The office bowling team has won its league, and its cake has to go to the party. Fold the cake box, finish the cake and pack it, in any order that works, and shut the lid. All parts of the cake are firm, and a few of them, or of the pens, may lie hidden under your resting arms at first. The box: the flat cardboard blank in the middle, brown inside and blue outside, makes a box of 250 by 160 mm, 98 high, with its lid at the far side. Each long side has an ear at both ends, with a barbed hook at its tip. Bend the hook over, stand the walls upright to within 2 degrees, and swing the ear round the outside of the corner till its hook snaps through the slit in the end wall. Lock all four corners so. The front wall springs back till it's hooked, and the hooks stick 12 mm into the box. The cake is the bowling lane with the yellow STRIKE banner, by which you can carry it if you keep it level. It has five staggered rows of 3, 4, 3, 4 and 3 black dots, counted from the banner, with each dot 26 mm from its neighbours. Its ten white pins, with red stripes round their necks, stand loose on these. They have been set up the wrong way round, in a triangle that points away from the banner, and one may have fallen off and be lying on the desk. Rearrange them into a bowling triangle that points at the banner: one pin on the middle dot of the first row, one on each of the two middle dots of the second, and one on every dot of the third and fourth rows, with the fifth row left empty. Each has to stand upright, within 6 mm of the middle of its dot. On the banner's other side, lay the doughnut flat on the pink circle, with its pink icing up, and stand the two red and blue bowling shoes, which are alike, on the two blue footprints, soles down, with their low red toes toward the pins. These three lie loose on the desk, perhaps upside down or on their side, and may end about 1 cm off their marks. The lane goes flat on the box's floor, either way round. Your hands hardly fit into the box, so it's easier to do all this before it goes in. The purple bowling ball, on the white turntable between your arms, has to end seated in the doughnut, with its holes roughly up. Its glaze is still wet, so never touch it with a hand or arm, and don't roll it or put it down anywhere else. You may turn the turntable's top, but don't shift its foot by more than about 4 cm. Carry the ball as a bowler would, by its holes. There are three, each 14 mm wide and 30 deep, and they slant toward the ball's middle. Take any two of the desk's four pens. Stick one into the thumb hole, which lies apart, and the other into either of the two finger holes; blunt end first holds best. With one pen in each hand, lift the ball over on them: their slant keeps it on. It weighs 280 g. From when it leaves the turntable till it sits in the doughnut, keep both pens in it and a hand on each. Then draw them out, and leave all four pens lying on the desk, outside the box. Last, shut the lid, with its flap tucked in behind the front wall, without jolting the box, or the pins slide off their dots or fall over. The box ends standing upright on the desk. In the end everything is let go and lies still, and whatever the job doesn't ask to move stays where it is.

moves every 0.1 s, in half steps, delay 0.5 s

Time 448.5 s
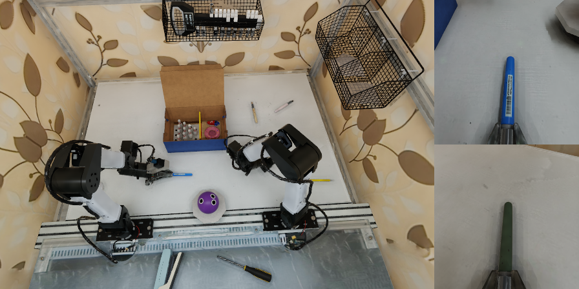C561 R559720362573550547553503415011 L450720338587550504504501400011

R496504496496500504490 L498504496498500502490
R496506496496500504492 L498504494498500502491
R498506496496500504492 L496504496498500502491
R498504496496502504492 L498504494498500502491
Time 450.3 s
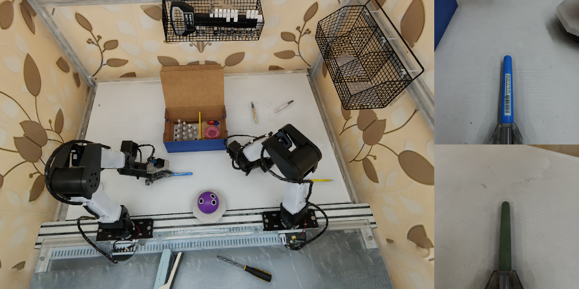C561 R560720361573550546552502415009 L450720338587550504504501400009

R494460498 L498460494
R483444483495494516492 L503438482507504511491
R472430472492488526492 L509420479519508517491
R462426461490482531492 L516420469526512524491
R459440449482476533492 L517432459526512528491
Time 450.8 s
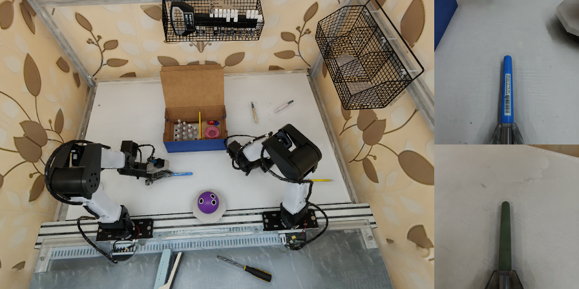C561 R560720361573551546552501415009 L450720338587550504504501400009

R462454439476474530492 L513446453522510532491
R464460437474472530492 L511452451522508534491
R464462435474472532492 L509454451522508536491
R462460437476472532492 L507452456526506536491
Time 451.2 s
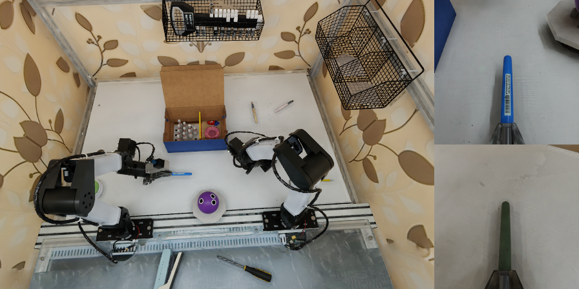C561 R557714358566560544552504415009 L450712335583555505501509400009

R460458439476472534492 L506446464528504536491
R454454441478472537492 L506436472534504536491
R452450445479472539492 L506430476536502534491
R450450445481472541492 L503430478536500534491
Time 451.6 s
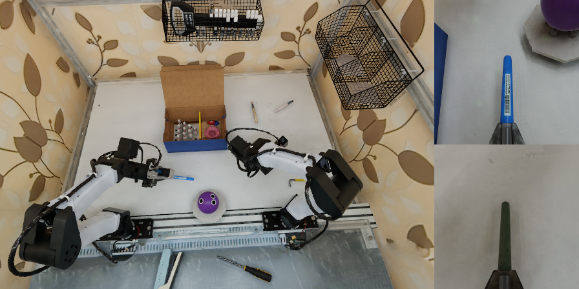C561 R550706350547577543560508420009 L454702328574566508488525404009

R450450445481472541492 L503432480538498533491
R448450444483472543492 L503430484540496533491
R445448446483472543492 L503428488542496531491
R445446446483472545492 L503422490542494527491
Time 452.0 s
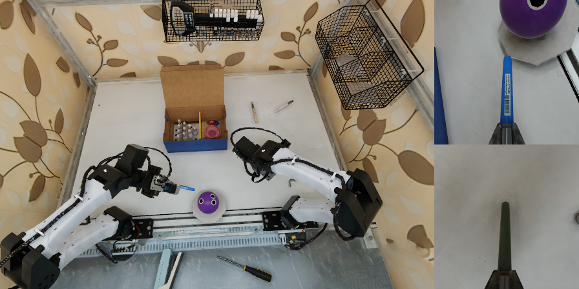C561 R545701340526590536566510426009 L457696318562578511472535410009

R445446446485472545492 L503424488540494525491
R443444446485472547492 L503426484538494525491
R444444444487472547492 L505426480537494522491
R441440446487472549492 L505426478537496522491
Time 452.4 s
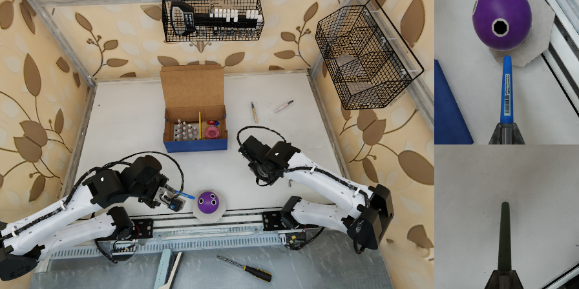C561 R538696331503597525571516431009 L459688310548586519455542421009

R439440446489470551492 L515460487527492516491
R439438446489472551492 L522490497520490507491
R439436446488472553492 L515492521520486499491
R437434446488472553492 L512478531523490491491
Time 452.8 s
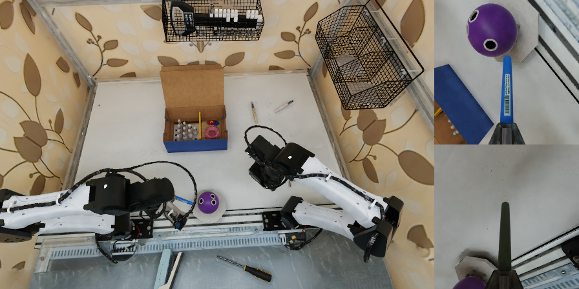C561 R532690321482598512574521436009 L462680302535589530440545434009

R439432450490474553492 L508472527519492487491
R437432452492474556492 L507474520513494487491
R437432456494476556492 L507478513509496489491
R437438460494480554492 L507480509505496488491
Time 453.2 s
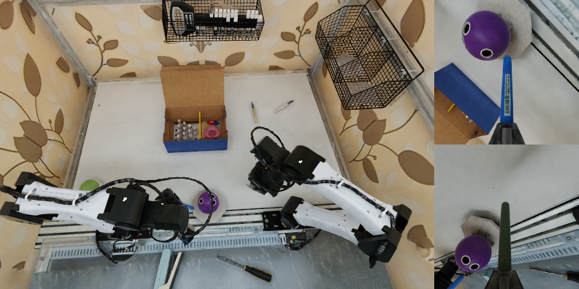C561 R526685312462592497574529440009 L465678298522589540431543442009

R448452472497484544492 L508480507505496488491
R453474489502490534492 L508480507503496488491
R456488503506494526492 L508480507503496488491
R457496507510496525492 L508480507503496488491
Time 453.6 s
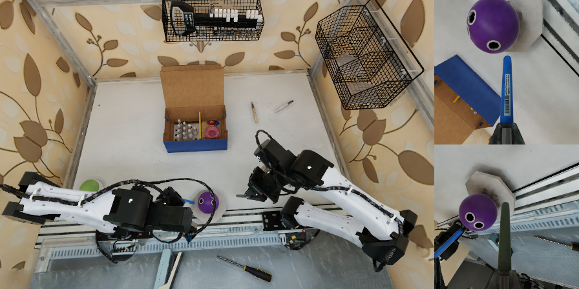C561 R520678303445581483573538444009 L466677301521586546432547443009

R459494511513498523492 L508480507503496488491
R461490511513498523492 L508480507503496488491
R463486514515498521492 L508482505503496488491
R467478508511496523492 L508482505503498490491
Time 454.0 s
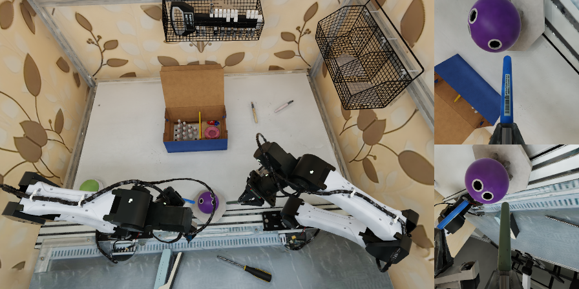C561 R515675297435572474571544445009 L466677301521586547432547443009

R472474502507494522492 L508486503501498492491
R476472498505492522492 L508488501501498492491
R478474501507494520492 L508488501500500494491
R480478503509494519492 L508490501500500494491
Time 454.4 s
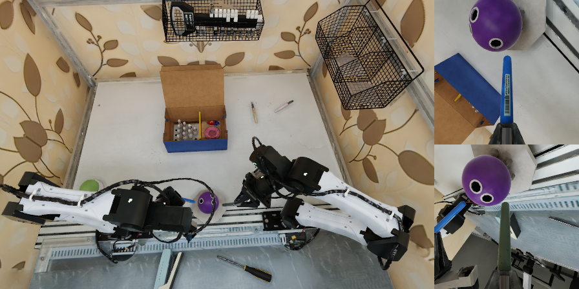C561 R512678297434570473570545445009 L465677301521585548433548443009

R482480507509496519492 L508490501500500494491
R481480509511496517492 L508490501500500494491
R483482509511498517492 L508490501500500494491
R483482509513498517492 L508490501500500494491
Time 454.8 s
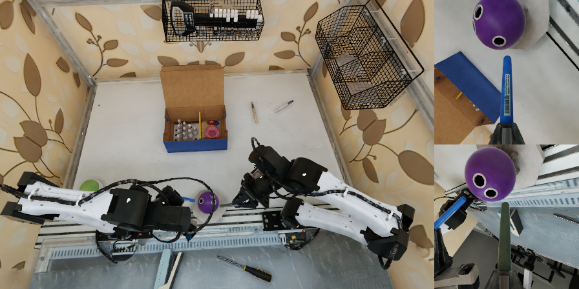C561 R511677296432567470570547446009 L465676302522585548434549443009

R483482509513498517492 L508490501500500494491
R483480509513498517492 L508490501500500494491
R483480511513498517492 L506490498
R483480511513498517492 L504494498
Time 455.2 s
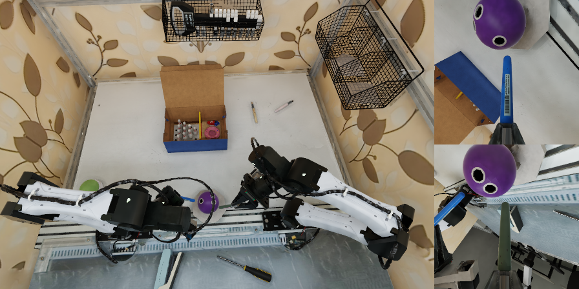C561 R510677295432566469570547446009 L465676302522585549434549443009

R483480511513498517492 L502496498
R483480509513498517492
R483480509513498517492
R485482509511498515492
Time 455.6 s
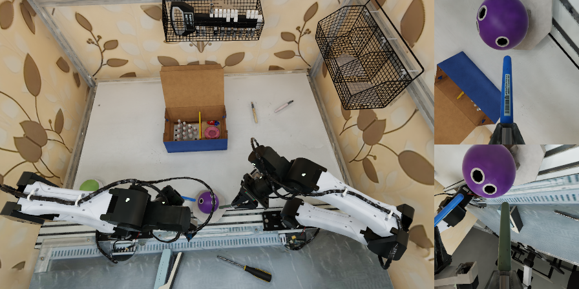C561 R510677295432566469570547446010 L466675302523584549435551443009

R485484509509498513492
R487484509509498513492
R487484507509498513492
R487486507509498513492
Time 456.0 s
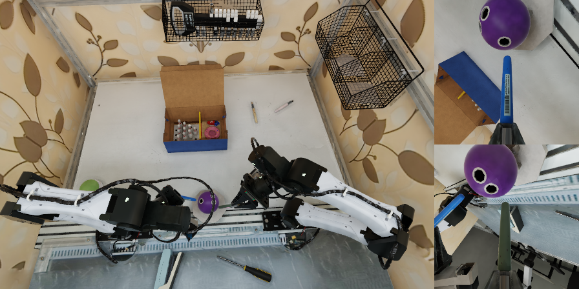C561 R510677296431565469569548446010 L466675302523584549435551443009

R487486507511498511492
R487486507511498511492
R487486509511498511492
R487486509511498511492
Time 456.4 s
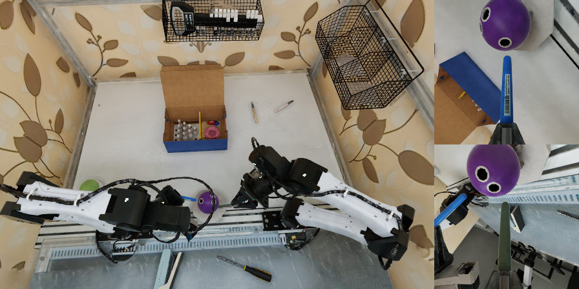C561 R510676296430565469569548446010 L466675302524584549436551443009

R487486509511498511492
R487486509509498511492
R487490513509498511492 L506504504
R489494517509498511492 L510508507
R489496515509498511492 L510510507
R487498515509496511492 L512514505
R485500513509496511492 L512520505502500504491
R485498513511496511492 L510520505502500506491
R483498511511496511492 L508524505501500508491
R481496511511496513492 L508526507502500506491
R481496511511496513492 L504524506502500506491
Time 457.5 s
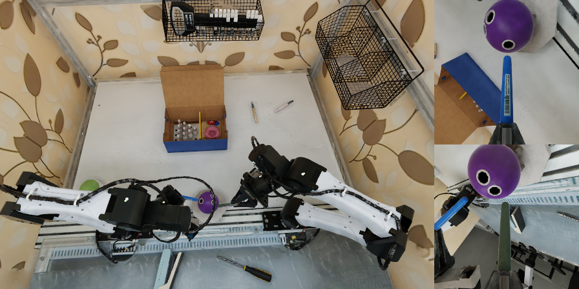C561 R510677296430565469569548446010 L467674302526583549437553443009

R483494511511496513492 L502522506502500506491
R485488509511496513491 L498524506501502510491
R485486509511496513492 L496524506501502510491
R487488509511498511492 L494524506501502510491
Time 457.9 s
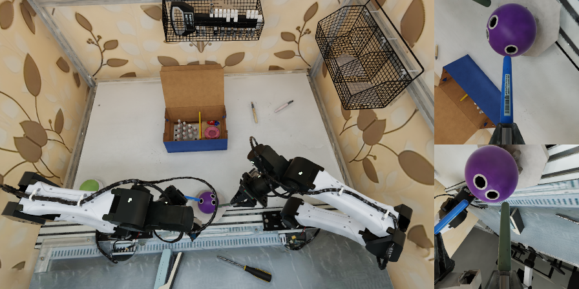C561 R509678297431565469569547446010 L469675302526583549437553443009

R487488509511498511492 L494524504501502510491
R487488509511498511492 L494524504501500510491
R487488509511498511492 L494524504501500510491
R487488509511498511492 L494524504501500510491
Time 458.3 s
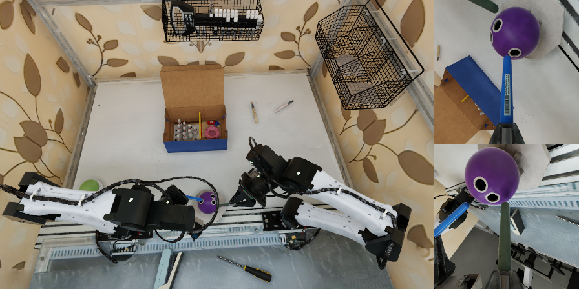C561 R509679297431565469569548446010 L470675302527583549438554443009

R489490509509498509492 L494522504501500510491
R491492507509498509492 L494522504501500508491
R491492507507498509491 L494520504501500508491
R491492507507498509492 L492518503500500506491
R492492505508498507492 L494516504500500506491
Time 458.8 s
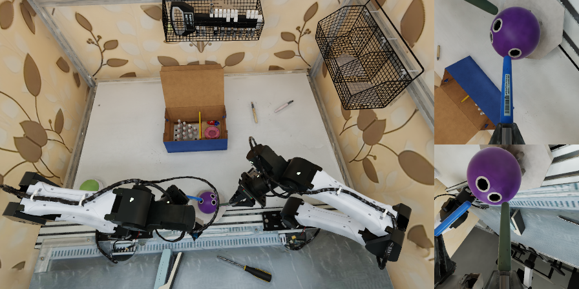C561 R508679297430564469569549446010 L471675302527583549438554443009

R494492506508498507492 L494516504500500506491
R494492506508498507492 L494514504500500506491
R494492506508498507492 L494514502500502506491
R494492506508498507492 L494514502500502506491
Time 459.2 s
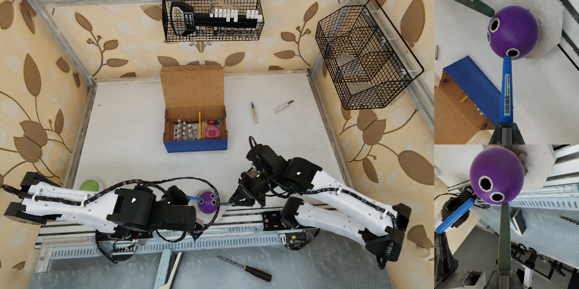C561 R508679298430564469568550447010 L470676302526583549437553443009

R494492506508498507492 L494514502500502506491
R494492506508498507492 L494514502500502506491
R494492506508498507492 L494514502500502506491
R494492506508498507492 L496514502
R494492506508498507492 L498508500
R494494506506498506492 L500506498
R494494506506498506492 L500504498
R494494504506498506491 L500504498
R494494504506498506492 L500504498
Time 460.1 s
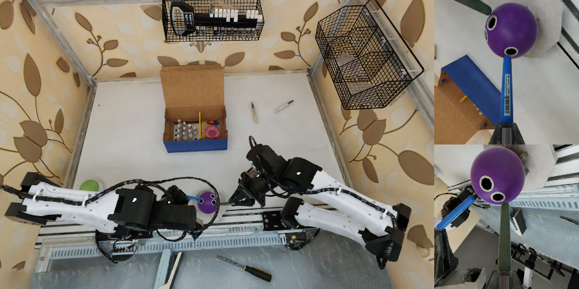C561 R508679298429564469568550447010 L470677303524583549436552443009

R494494504506500504492 L500504498
R496494504504500504492 L500504498
R496494504504500504492 L498504498
R496494506504500504492 L498504498
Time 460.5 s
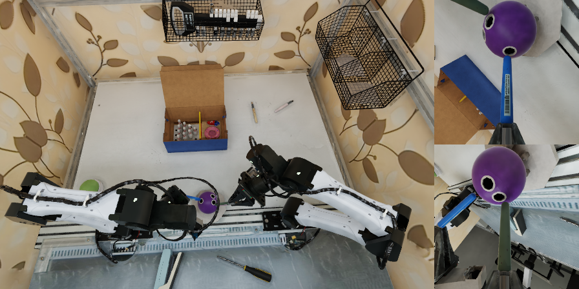C561 R508679298429564469568551448010 L470677303524584549436552444009

R496494504504500504492
R496494504504500504492
R496494504504500504492
R496494504504500504492
R496494504504500504492
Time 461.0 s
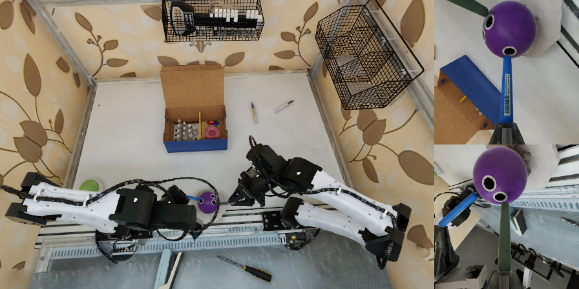C561 R508678298429564470568551448010 L470678303524584549436552444009

R496496502504500504491
R496496502
hold
hold
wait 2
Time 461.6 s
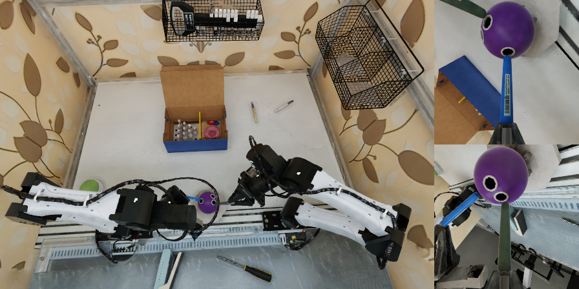C561 R507678298429563470568552448010 L470678303524584549435551443009

hold
hold
L500500500
R500502502 L500498498500500498491
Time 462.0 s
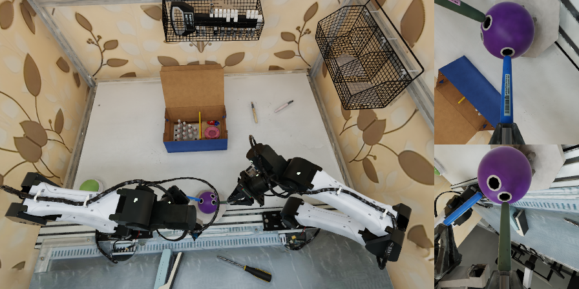C561 R507678298428563470567553448010 L470678302524584549435551443009

hold
R500502502 L500498498498500498491
R498506504 L502502498
R496508504 L506504498
R496510506 L508506501
R494508506 L510506501
R492508505 L510508501
R492510505 L512510501
R492512505 L512512501
R492512503 L512512501
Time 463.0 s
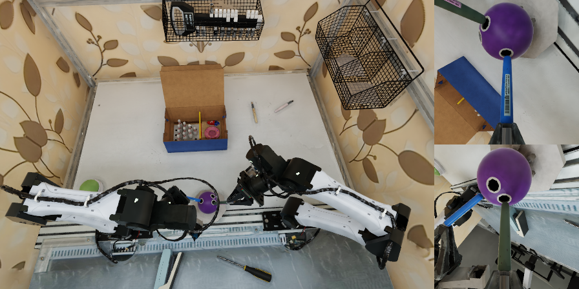C561 R507679299428563470567553448010 L470679302524584548435551443009

R494508504 L510508499
R494504502 L506504500
R496502502 L504502500
L504500500
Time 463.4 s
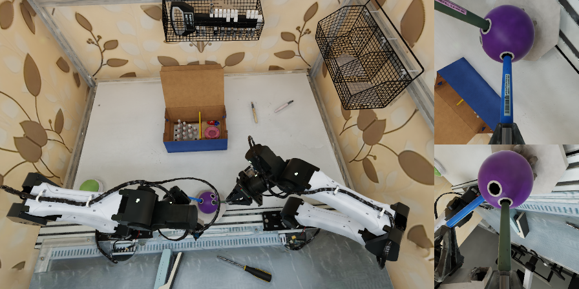C561 R506680299427562471567554448010 L471680303524584548436551443009

hold
hold
hold
hold
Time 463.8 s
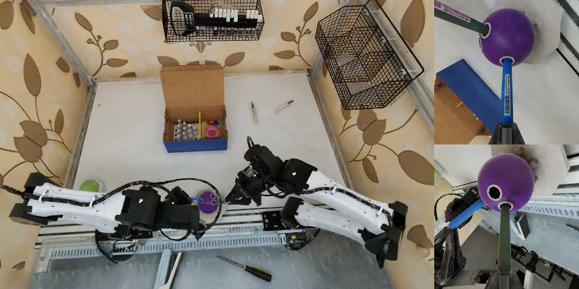C561 R505681300427562471566554448010 L471681303524584548436551443009

hold
hold
hold
hold
hold
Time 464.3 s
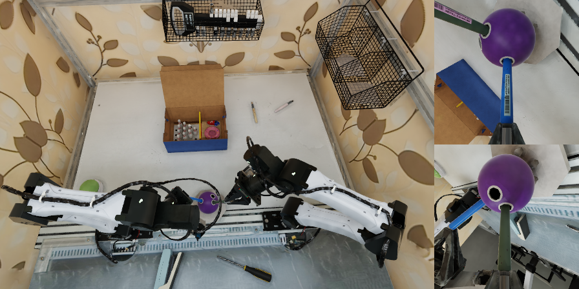C561 R505681300427562471567553448010 L472681303524584548436551443009

R498504500 L504504500
R494508502 L508508501
R492512503 L510512501
R492516503 L510514501
R492516503 L510516501
R490514503 L510516501
R490514503 L510516501
R490512505 L510516501
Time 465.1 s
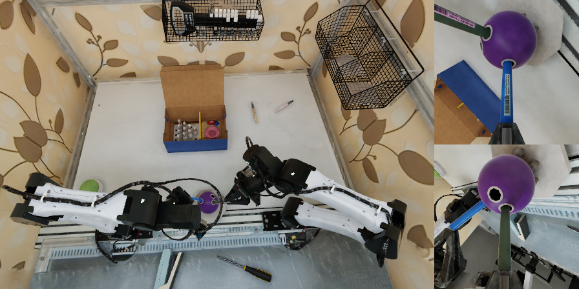C561 R504682300428563471567554448010 L473681303525584548436551443009

R494510504 L506512500
R496504502 L504508500
R498504502 L502506500
L502506500
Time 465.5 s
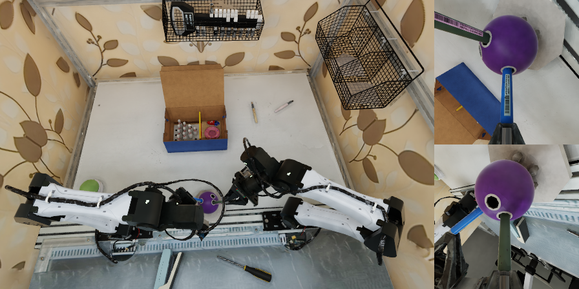C561 R503684300428563471567553448010 L474683303524584548436551443009

L502506500
L502506500
L502506500
L502506500
